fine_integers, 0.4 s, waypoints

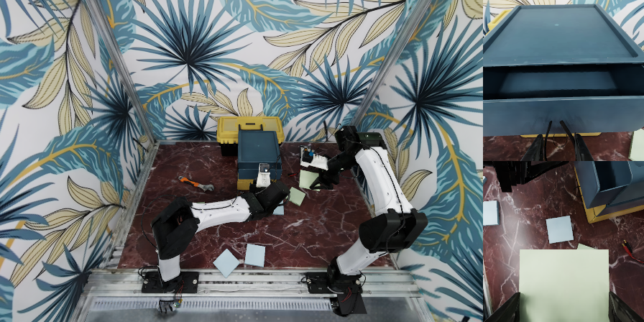R 303 -223 254, 9 46 -88, 97 -23 -1, 74. L 342 -34 189, 92 -2 -39, -2 -100 -1, 26. Camera -131 63 877, 64 -2 -77, 0 -100 2
30309,-22334,25399,-21810,-17263,-5290,7425,34185,-3367,18929,26101,-377,17357,2648

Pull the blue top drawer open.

30304,-22348,25384,-21815,-17255,-5283,5564,23133,-1811,18839,26091,491,17524,1964
